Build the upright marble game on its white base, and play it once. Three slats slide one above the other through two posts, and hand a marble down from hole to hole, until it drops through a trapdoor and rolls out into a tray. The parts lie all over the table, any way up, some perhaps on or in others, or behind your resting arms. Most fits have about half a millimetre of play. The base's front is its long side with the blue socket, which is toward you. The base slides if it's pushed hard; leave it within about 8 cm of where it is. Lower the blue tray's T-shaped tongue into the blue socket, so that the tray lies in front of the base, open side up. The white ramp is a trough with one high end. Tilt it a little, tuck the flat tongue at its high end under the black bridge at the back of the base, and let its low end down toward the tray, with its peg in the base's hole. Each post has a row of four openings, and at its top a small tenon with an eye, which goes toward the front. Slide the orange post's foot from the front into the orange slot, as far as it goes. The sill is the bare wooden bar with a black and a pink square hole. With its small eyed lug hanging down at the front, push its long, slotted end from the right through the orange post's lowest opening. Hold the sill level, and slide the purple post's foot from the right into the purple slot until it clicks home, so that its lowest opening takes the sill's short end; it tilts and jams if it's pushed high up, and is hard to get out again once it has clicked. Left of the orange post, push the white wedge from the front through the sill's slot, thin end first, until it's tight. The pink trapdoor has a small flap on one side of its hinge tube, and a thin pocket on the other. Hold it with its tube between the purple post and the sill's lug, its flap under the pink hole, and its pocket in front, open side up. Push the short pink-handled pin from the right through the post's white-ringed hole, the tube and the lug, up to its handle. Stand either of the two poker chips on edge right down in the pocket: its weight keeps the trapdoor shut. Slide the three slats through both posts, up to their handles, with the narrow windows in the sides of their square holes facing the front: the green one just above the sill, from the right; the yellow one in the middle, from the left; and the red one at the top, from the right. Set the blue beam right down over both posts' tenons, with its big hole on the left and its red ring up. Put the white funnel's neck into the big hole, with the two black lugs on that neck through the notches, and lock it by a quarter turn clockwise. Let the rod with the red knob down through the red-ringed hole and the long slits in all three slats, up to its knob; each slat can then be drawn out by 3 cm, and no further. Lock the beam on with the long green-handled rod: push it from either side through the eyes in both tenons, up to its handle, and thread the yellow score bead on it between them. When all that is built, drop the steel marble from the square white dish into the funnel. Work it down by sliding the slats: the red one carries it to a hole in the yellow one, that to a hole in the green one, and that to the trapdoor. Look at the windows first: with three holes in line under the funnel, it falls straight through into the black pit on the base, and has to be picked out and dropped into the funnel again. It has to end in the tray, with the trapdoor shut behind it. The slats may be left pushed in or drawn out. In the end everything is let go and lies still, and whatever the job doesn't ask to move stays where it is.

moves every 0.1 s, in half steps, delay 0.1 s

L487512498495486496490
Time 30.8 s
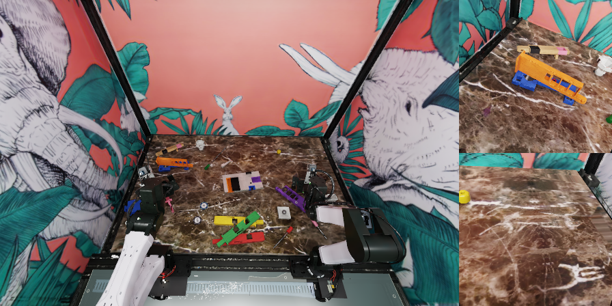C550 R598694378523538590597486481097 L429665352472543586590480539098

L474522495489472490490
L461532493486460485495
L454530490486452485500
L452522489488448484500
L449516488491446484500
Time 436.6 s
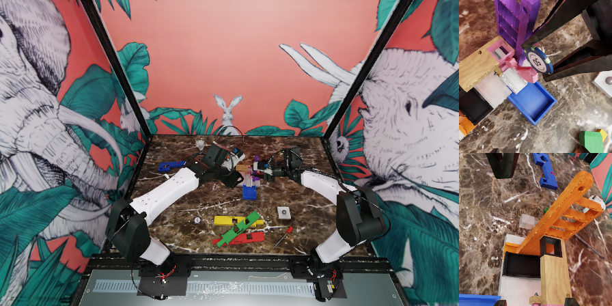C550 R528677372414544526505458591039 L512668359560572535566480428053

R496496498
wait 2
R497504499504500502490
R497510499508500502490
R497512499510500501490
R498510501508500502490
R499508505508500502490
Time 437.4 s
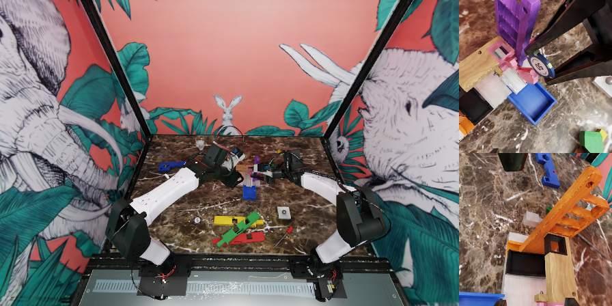C550 R528679371414544526505457590039 L512668359560572535566480428053

R498510504
R498512504501500502490
R497516502497500502490
R497518502494498501490
R497524499489498502490
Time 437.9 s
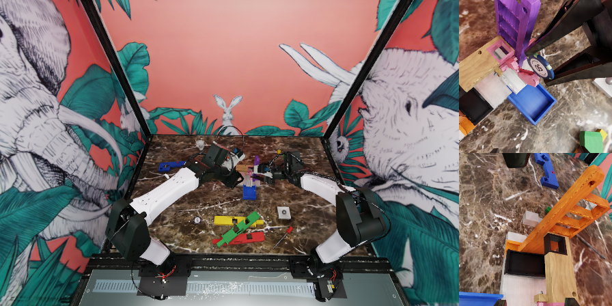C550 R528680371414543527506456589039 L512668359560572535566480428053

R497530499485500502490
R497530499484500500490
R496532498480500502490
R496532498478500502490
R496528498480500502490
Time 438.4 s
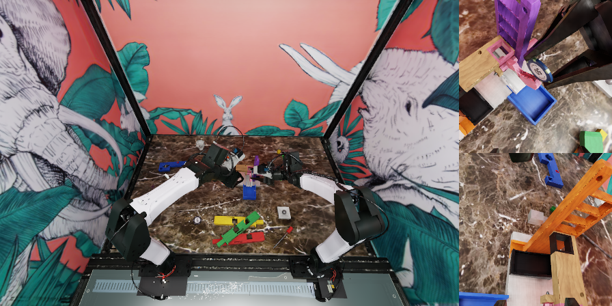C550 R528682370413544524505459591039 L512668359560572535566480428053

R497528499478500502490
R497526502478500502490
R497528502476500503490
R496526505476500503490
R499524505476500503490
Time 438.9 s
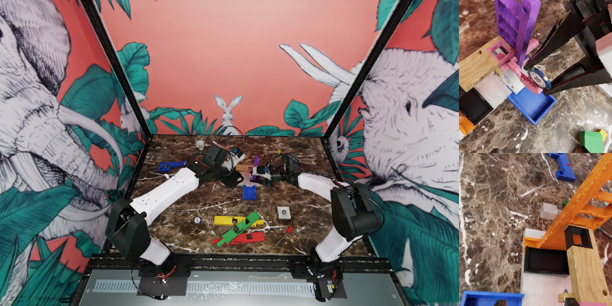C550 R528687369413546519504469595039 L512668359560572535566480428053

R500522507476502503490
R500522507476502503490
R499524505474502504490
R499524505474500504490
R499526505474500504490
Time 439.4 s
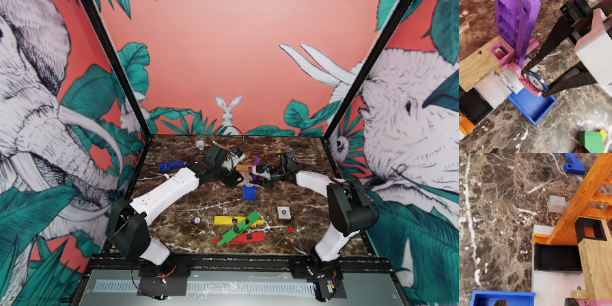C550 R528689369413547514504479598039 L512668359560572535566480428053

R499524503474502504490
R499524503474502504490
R499518503479502503490
R499514505485500502490
R499510505489500502490
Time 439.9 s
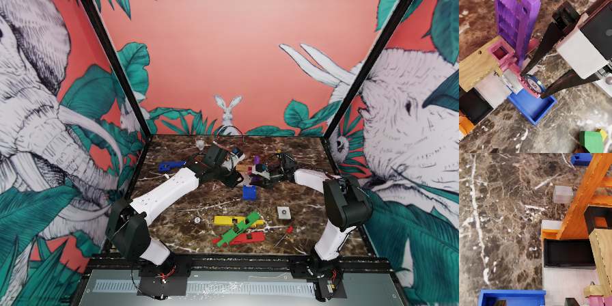C550 R528692368413548510505489599039 L512668359560572535566480428053

R499508505489500502490
R499510505491500501490
R499510505492500502490
R499510505492502502490
R499510505492500502490
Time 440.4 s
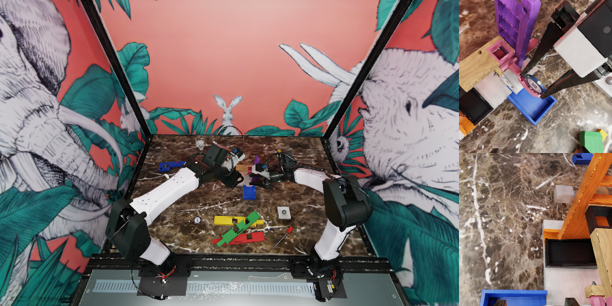C550 R527692368413548509505490599039 L512668359560572535566480428053

R499510505492502502490
R499510505494500501490
R500510507494500501490
R500510507494500501490
R499510505494500501490
R499510505494500501490
R500510507494500501490
R500510507494500501490
R499510505494500501490
R500510507494500501490
R500510507494500501490
R500510507494500501490
R500510507494500501490
R500510507494500501490
R500508504
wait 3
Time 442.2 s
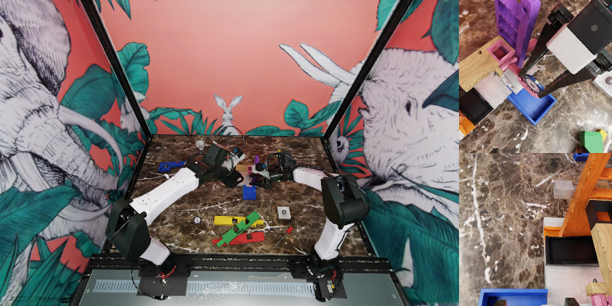C550 R527694369413548507505493600039 L512668359560572535566480428053

hold
R499502503
R501506502
R501506502
R501504502
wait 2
R500504500
R501506502498500501490
R501508502
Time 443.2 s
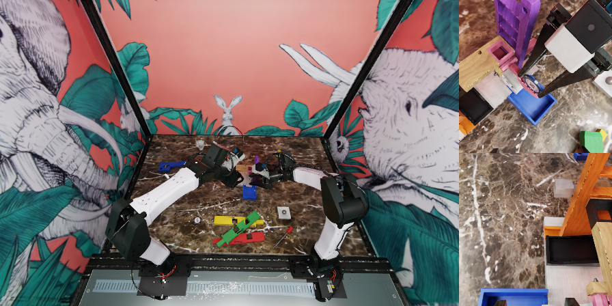C550 R528694369412548507505494600039 L512668359560572535566480428053

R501508502
R499506503499502498490
R499506503
R499508503
R499510503499502498490
R499508503
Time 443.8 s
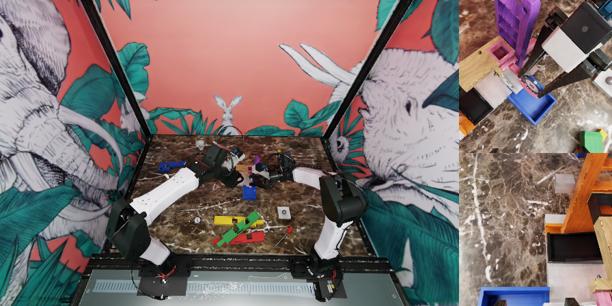C550 R528696369412548506505496600039 L512668359560572535566480428053

R499506503
R498504501
hold
hold
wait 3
R501504502
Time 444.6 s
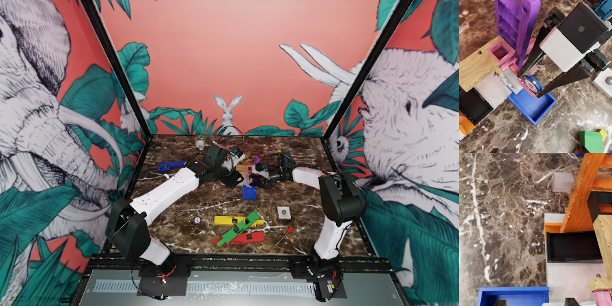C550 R528696369412548507505496600039 L512668359560572535566480428053

R503504501
R502506499
R502506499
R502506499
R502506499
R502506499
R502506499
R502506499
R502504499
R502504499
R502504499
R501504497
R501504497
R502504499
R503504498
R502504499
R501504497
R501502497502500499490
R500502496
R501502497504500500490
hold
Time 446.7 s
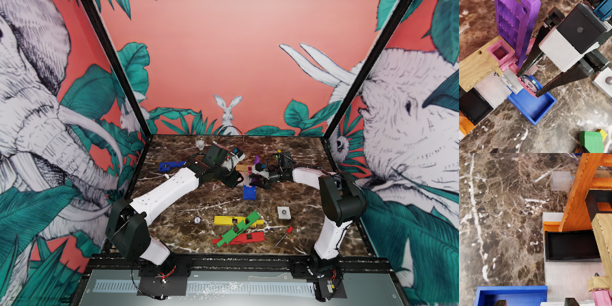C550 R528696370413548507506496600039 L512668359560572535566480428053

hold
hold
R501496497
R501496497
R501496497
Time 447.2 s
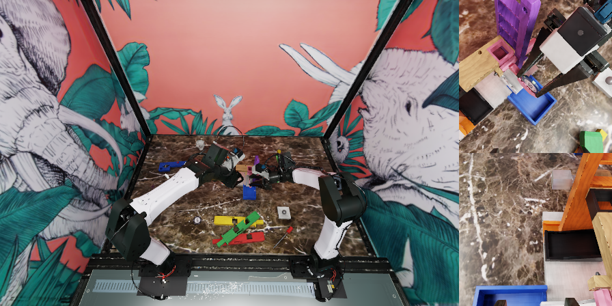C550 R528697370413548508506495600039 L512668359560572535566480428053

R502496499
R502494499
R501494497
R499494498
R499494498
R502494499
R502494499
R502494499
R501494497
R502494499
R502494499
R501494497
R499494498
R499494498
R502494499
R502494499
R502494499
R499494498
R501494497
R500494496502500499514
R500492493502500499506
R501492495
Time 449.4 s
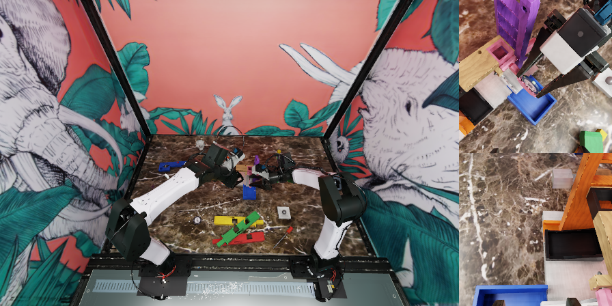C550 R528697369413548508506495600044 L512668359560572535566480428053

R502488499
R501482497
R501478497
R501468497
R501458497
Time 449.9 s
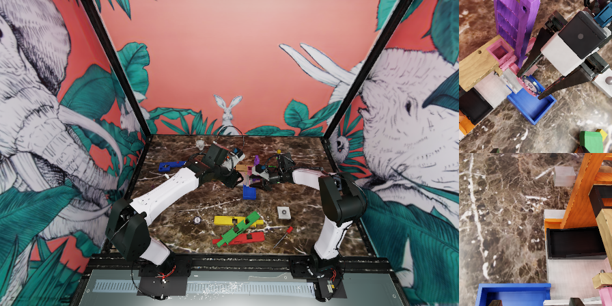C550 R528697369413549508506495600044 L512668359560572535566480428053

R499446498
R497436499
R497444502
R498456501
R497470499
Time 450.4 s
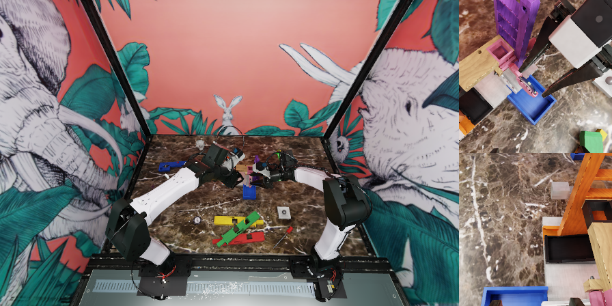C550 R528692369413549509507494600044 L512668359560572535566480428053

R497476499
R498474501
R497474502
R497474502
R497474502
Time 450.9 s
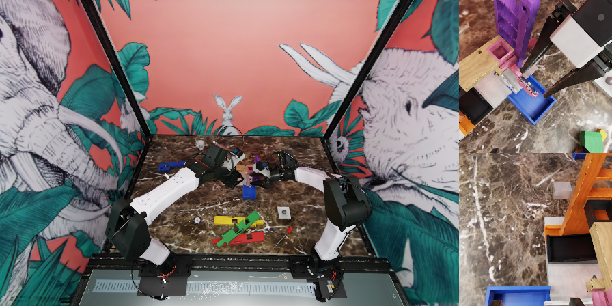C550 R528692368413549508506496600044 L512668359560572535566480428053

R497474502
R497474502
R497474502
R498474504
R497480502
R498490501
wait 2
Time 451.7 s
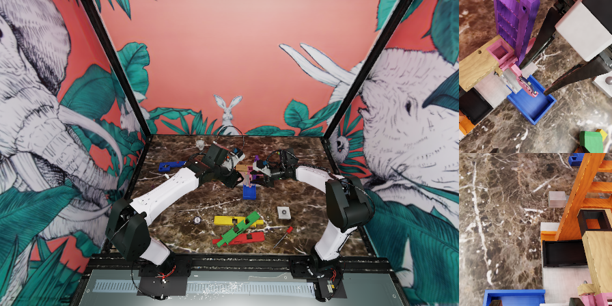C550 R528689369413549509506493600044 L512668359560572535566480428053

hold
hold
L506518475501502506506
L514534452500504512506
L517546434500504516500
L513546432501502518500
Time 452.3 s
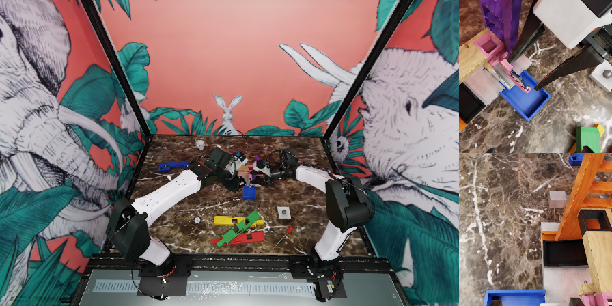C550 R528689369413549509506494600044 L514672354559574532564482425059

L509540437506498518500
L508536442506496518500
L506540443506496518500
L504540444505496516500
L502540448505494516500
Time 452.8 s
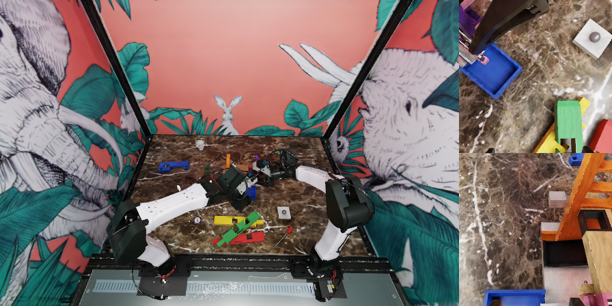C550 R528689369413549509506494600044 L519681339551581528560490421059

L499526466504492511500
L497520476505492509500
L496524481503492510500
L496528477503494510500
L495528480502494511500
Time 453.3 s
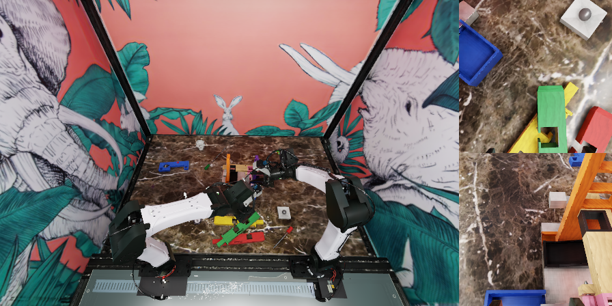C550 R528689369413548509506494600044 L522685330546584529559495420059

L491530484502494511500
L491530489501492509500
L491528489501494509500
L491528489501494509500
L492526491501494509500
